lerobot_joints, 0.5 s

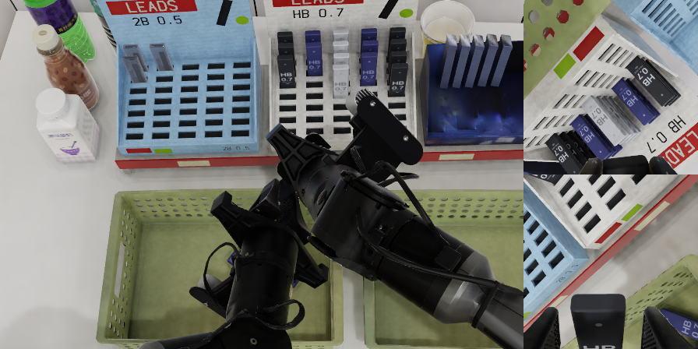R joints 56 104 -97 -29 56 105, 339 42 210, 60 22 -77, -45 -71 -55, 35. L joints -67 88 -49 84 56 107, 317 83 175, 91 -1 -42, 30 72 63, 19. Camera -3 -3 879, 44 14 -89, 10 -99 -10
{"right_j1.pos": 55.9, "right_j2.pos": 104.4, "right_j3.pos": -96.7, "right_j4.pos": -29.3, "right_j5.pos": 55.8, "right_j6.pos": 105.3, "right_grip.pos": 35, "left_j1.pos": -66.6, "left_j2.pos": 87.7, "left_j3.pos": -49.0, "left_j4.pos": 84.4, "left_j5.pos": 56.1, "left_j6.pos": 107.3, "left_grip.pos": 19}

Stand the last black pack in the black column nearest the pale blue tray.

{"right_j1.pos": 55.8, "right_j2.pos": 104.5, "right_j3.pos": -96.8, "right_j4.pos": -28.9, "right_j5.pos": 55.7, "right_j6.pos": 105.0, "right_grip.pos": 12, "left_j1.pos": -66.7, "left_j2.pos": 87.8, "left_j3.pos": -49.0, "left_j4.pos": 84.2, "left_j5.pos": 56.1, "left_j6.pos": 107.3, "left_grip.pos": 7}
